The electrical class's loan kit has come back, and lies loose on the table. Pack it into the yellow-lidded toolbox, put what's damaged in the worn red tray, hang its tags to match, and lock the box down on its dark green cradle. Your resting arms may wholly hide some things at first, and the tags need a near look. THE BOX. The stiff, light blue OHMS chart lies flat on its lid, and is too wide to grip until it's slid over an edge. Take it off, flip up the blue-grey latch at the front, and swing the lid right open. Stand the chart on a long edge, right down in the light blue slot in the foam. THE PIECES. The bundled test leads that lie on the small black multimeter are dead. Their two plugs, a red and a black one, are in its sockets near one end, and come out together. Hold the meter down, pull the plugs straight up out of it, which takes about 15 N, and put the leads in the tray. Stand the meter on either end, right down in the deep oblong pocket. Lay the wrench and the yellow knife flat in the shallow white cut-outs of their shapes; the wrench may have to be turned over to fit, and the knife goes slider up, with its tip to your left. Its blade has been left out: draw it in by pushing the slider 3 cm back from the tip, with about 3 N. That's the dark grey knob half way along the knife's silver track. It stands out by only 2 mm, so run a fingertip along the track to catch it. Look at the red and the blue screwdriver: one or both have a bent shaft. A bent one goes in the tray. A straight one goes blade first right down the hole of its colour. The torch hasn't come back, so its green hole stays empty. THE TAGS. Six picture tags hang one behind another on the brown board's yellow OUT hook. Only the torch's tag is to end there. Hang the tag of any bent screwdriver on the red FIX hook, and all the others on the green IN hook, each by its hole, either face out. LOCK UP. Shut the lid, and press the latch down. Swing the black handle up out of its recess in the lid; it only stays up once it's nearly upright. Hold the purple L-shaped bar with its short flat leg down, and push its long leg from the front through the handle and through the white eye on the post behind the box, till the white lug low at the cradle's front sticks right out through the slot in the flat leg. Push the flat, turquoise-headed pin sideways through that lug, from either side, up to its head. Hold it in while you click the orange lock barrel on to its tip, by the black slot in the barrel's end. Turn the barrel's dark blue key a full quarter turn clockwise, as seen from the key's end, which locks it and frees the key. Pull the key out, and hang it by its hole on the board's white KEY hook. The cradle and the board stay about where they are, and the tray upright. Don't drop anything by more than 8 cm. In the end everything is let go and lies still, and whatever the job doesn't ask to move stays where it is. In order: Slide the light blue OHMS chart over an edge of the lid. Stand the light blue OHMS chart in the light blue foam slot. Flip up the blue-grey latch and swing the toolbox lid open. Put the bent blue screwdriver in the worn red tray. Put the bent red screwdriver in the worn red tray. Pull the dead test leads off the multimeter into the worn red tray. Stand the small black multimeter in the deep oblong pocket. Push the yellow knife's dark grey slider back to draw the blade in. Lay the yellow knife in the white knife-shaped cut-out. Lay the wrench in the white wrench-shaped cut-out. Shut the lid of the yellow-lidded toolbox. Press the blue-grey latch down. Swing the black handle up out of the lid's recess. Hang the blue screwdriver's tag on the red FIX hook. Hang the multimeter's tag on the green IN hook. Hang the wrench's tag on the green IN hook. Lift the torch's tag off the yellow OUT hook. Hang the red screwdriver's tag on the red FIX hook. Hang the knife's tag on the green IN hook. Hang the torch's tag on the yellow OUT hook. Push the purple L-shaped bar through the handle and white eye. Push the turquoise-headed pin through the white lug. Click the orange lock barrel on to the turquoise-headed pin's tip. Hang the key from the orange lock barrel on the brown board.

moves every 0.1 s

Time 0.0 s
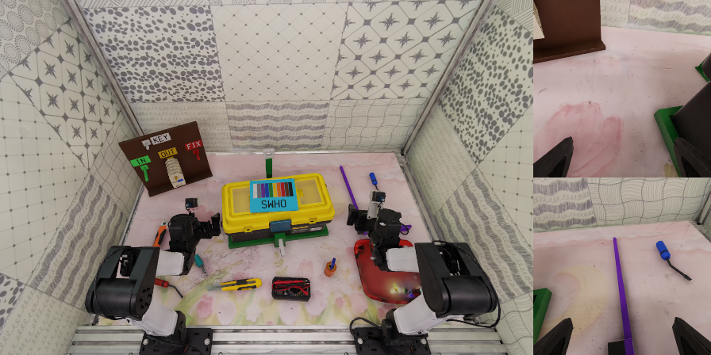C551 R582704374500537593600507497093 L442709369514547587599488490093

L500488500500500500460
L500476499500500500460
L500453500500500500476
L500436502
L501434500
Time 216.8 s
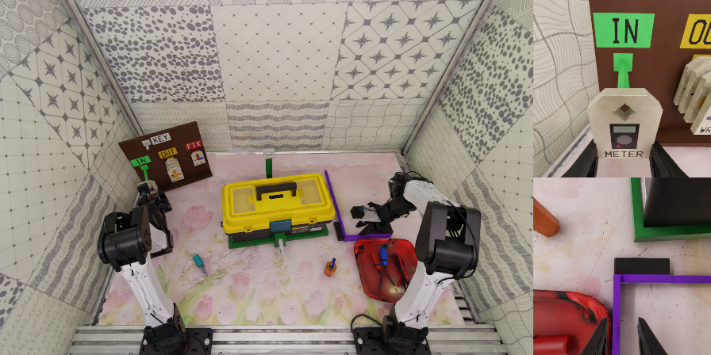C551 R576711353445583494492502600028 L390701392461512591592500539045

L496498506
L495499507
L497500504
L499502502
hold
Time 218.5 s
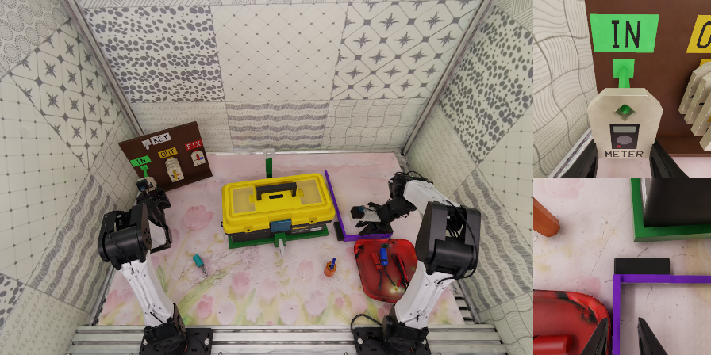C551 R576711353445583494492502600028 L388701396461511591592501539045

L492500517
L492501517
L494501511
L495502510499499500490
L495502509
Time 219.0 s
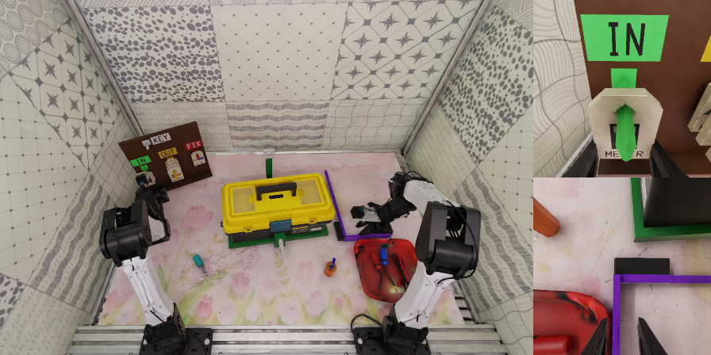C551 R576711353445583494492502600028 L385701402461511592592501539045

L495502510
L496502506
L497501506
L496501506
L495501508
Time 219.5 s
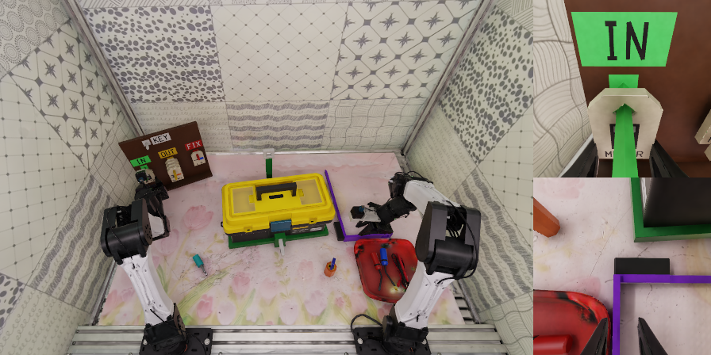C551 R576711353445583494492502600028 L384701405461512591592501539045

L495501508499499500490
L496502506
L498502503
L499502501
L499502500
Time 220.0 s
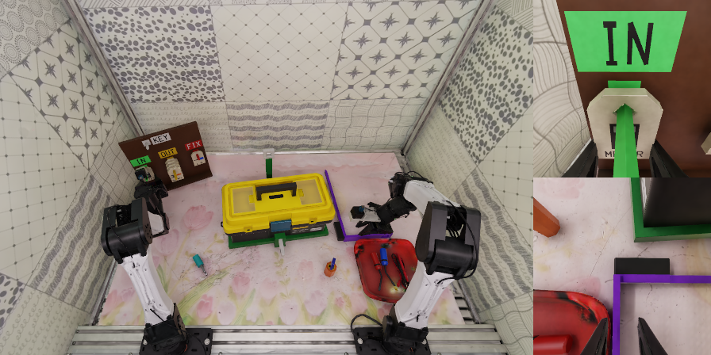C551 R576711353445583494492502600028 L383701407461512591592501539045

L499502500
hold
hold
hold
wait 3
L500500500500500500514
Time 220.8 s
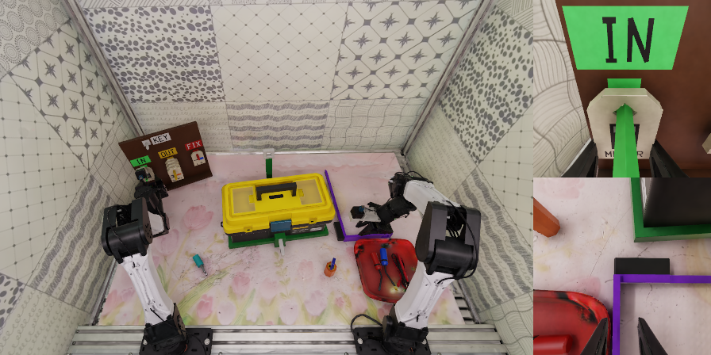C551 R576711353445583494492502600028 L383701407461512591592502539045

L500500500500500500513
L500500500500500500512
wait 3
L504500490
L509500480
L518500469
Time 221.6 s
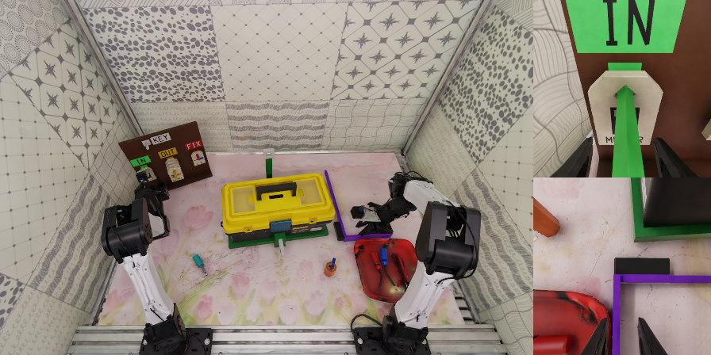C551 R576711353445583494492502600028 L384705403461516591592502539057

L524491463
L522477470506500502500
L527471474508500502500
L530475475508500502500
L526480477506500501500
